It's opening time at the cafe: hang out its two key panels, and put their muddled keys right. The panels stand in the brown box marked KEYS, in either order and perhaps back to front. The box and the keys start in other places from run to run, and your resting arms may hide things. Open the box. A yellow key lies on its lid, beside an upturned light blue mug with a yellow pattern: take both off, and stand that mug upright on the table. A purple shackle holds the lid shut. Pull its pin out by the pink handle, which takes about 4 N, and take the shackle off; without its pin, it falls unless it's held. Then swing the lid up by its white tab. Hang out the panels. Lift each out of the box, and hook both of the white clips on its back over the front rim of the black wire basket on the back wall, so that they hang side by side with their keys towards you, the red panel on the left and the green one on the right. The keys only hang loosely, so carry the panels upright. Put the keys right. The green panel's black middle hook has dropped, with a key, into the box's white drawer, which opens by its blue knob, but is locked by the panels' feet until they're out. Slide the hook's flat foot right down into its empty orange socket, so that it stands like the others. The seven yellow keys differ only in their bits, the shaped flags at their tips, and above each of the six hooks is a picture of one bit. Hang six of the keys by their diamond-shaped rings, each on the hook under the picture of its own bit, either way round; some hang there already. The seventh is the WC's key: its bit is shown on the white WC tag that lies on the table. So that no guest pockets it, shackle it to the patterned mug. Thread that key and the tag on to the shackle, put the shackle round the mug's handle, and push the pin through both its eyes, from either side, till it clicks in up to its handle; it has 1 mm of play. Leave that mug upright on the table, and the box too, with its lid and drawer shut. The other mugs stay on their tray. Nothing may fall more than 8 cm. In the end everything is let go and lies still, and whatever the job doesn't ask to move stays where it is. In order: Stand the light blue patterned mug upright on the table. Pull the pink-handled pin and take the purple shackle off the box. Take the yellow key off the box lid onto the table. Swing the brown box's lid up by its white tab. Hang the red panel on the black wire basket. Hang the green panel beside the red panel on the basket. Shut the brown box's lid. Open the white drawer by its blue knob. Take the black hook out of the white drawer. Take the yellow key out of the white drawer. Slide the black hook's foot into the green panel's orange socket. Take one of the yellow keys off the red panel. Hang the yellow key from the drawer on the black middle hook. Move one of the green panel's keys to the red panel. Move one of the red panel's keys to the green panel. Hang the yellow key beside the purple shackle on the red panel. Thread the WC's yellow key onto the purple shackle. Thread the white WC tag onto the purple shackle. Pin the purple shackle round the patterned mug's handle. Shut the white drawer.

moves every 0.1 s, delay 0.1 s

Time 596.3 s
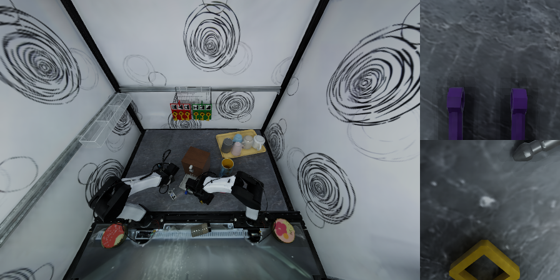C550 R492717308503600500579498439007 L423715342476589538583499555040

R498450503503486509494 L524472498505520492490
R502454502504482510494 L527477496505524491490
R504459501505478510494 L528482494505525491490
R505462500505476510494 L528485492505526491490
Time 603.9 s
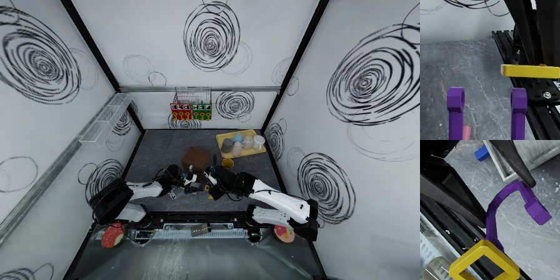C550 R498671305447584509571539558007 L490679316598515484484499401040

R501506499
R501505499
R500503500
hold
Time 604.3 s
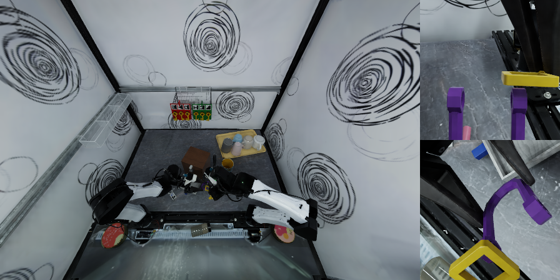C550 R498673305448585509572538558006 L490679316598515484484499401040

hold
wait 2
R499503500
R497506500
R495508500
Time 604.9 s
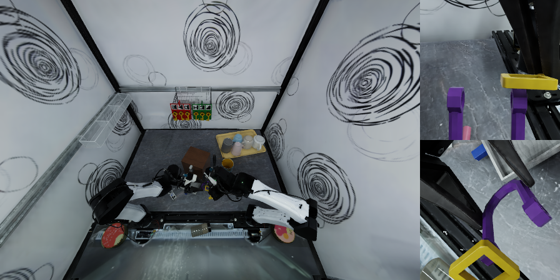C550 R498674305448585509572538558006 L490679316598515484484499401040

R494509501
R494508501
R494508502499500500494
R496505501
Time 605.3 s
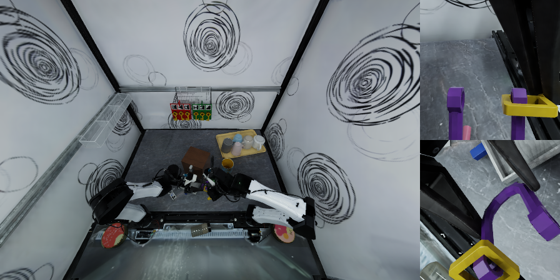C550 R496676305448585509572538558006 L490679316598515484484499401040

R495505501
R495505500
R495504500
R497503500
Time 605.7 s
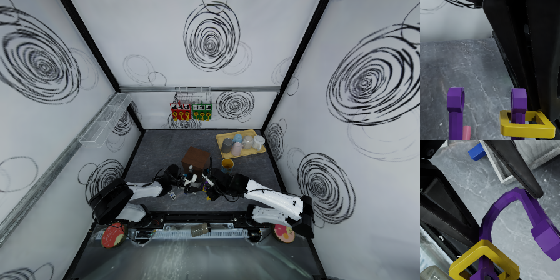C550 R495678305448585508572538558006 L490679316598515484484499401040

R498500500
hold
hold
hold
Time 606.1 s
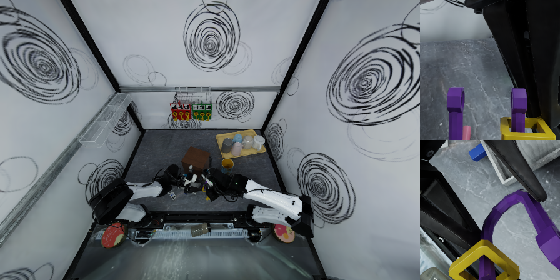C550 R495679305448585508572538558006 L490679316598515484484499401040

R500500500500499501514
R500500500500499500512
R500500500500499500510
hold
hold
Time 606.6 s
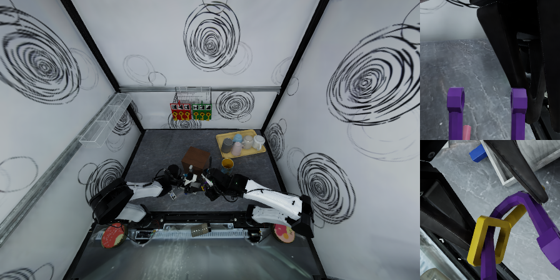C550 R494679305448585508572539558018 L490679316598515484484499401040

hold
R508491497
R516483494
R515478491500500499532
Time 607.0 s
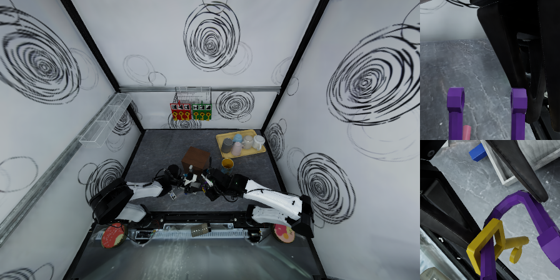C550 R496679305449586508572538558018 L490679316598515484484499401040

R511473491501499499532
R506480494501500499516 L486504502498497500490
R505490496 L471508504496493501490
R505496497 L471509502495494501490
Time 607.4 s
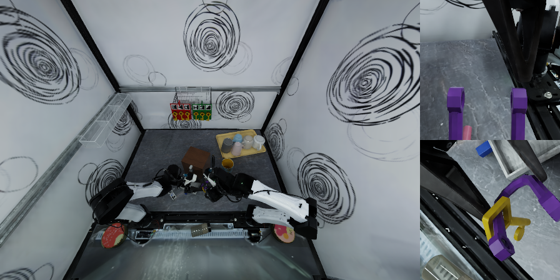C550 R497673303448585508571538559049 L489679317598515486486499401040

R504496499 L466512499494494502490
R503495499 L464515498492494502490
R502495500 L456520498489492503490
R489499502500500497500 L455522498488492502490
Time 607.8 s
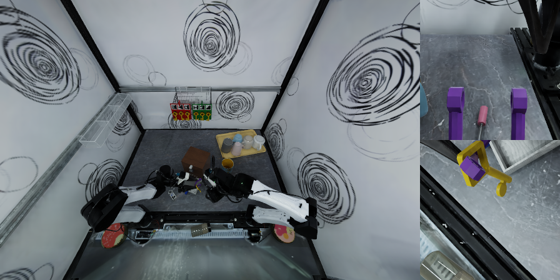C550 R498673303449586508572537559049 L478681320599514497497497400040

R475504505501500495500 L456522497488492502490
R465512508501499493500 L457523496487493501490
R461517510502500493500 L457520496488492499490
R460516511503500494500 L457519496488492498490
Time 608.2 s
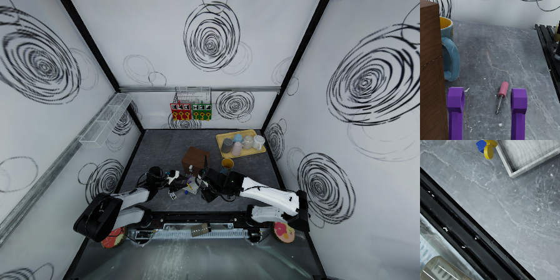C550 R491676303456590506573532560049 L464685325598515510512490401040

R457512512504500496500 L459518495488492497490
R456513512504500496500 L462513495490492495490
R457515512504501495500 L465510494491492494490
R459516511504501495500 L468508494492492493490
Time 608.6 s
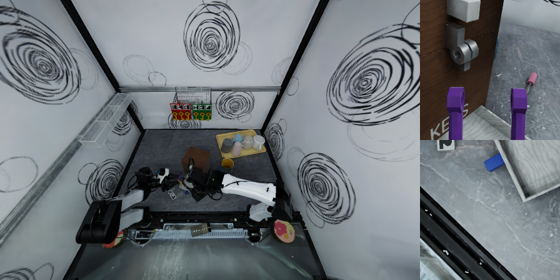C550 R479681306463593507574525563049 L449687331596514526528485405040

R459517510504500494500 L471505497493491493490
R460518510504500494500 L472501501495490493490
R461519509503500493500 L474499505496490494490
R464521509503500492500 L476496513498489496490
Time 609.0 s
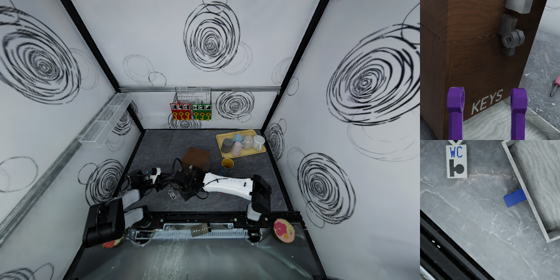C550 R462686308469594510574518564049 L436688335590511543544483412040

R465522509503500491500 L478494520498489499490
R469523508503500490500 L478492525499488500490
R471524507503500490500 L478491532500487503490
R474526506503499489500 L478492538500485504490
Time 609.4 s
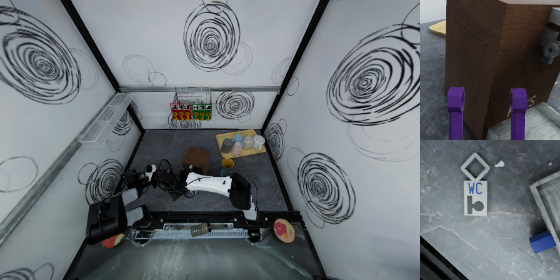C550 R448691311474596512574512566049 L430685342584511553554486417040

R477526506503499489500 L480492540501485504490
R482525505503500489500 L480491541501485504490
R488524504502500490500 L480491539502485504490
R493521503502500491500 L483491535502487504490
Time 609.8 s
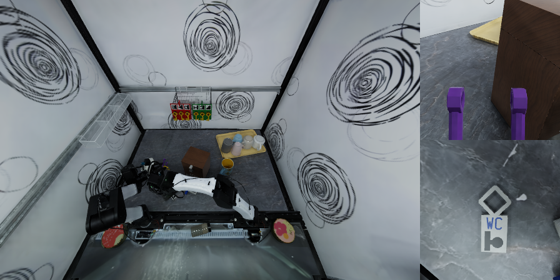C550 R439696312478597514574507567049 L424683353576513564565491424040

R496519503502500491500 L486494529501489503490
R501515502501500492500 L491498518500492502490
R505513502501500493500 L492499515500493501490
R509512501500500494500 L493499514500494501490
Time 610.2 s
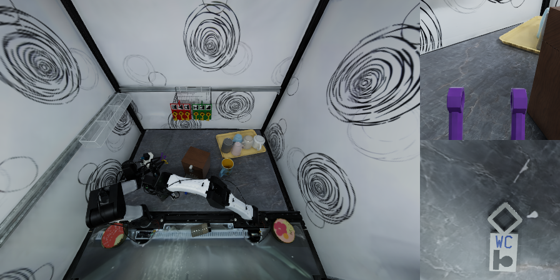C550 R435699313481597515574504567049 L420681362569514571572496431040

R508511501500500495500 L494498514500495501490
R507510501500500495500 L495497513500495501490
R507510501500500495500 L495498511500496500490
R506510501500500496500 L496499510499496500490
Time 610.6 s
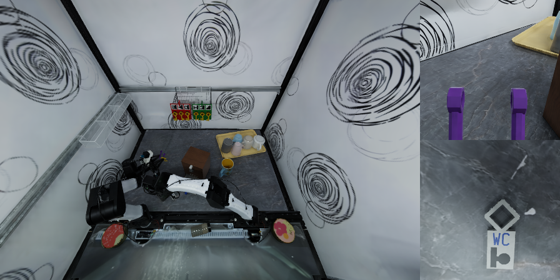C550 R435699313483597515574503567049 L418680365565514574575499434040

R504508501500500497500 L495499510499496500490
R503505501 L496498509500496500490
R502503501 L497499507499497500490
R502503501 L499501504
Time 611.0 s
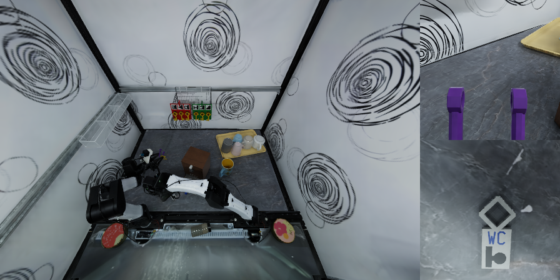C550 R436701313485598515574501567049 L416679368563514577577500437040

R502503500 L500501503
R501502501 L500502502
L500502501
L500502501
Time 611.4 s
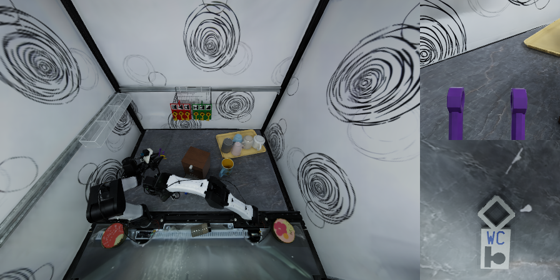C550 R436701313485598515574500567049 L416679369562514577578501437040

L501502501
L501502500
L500502500
L500502500
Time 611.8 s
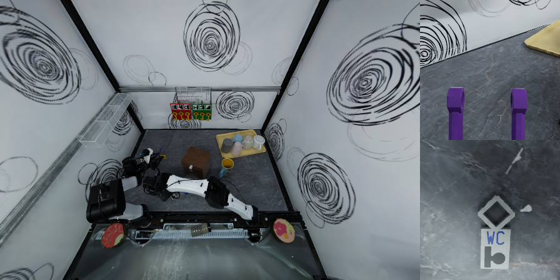C550 R436701313485598515574500567049 L416679369562514577578500437040

hold
hold
hold
hold
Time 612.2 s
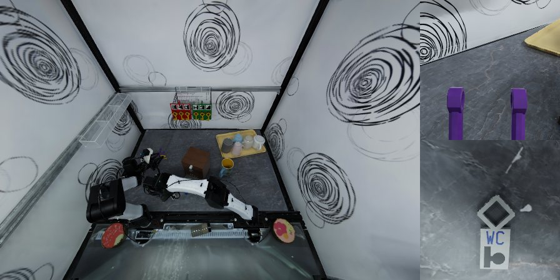C550 R437702313486598515574500567049 L416679369562515577578499438040

hold
R500510503
R500520507500502500500
R499528509
R496526510
R493520511501502503500
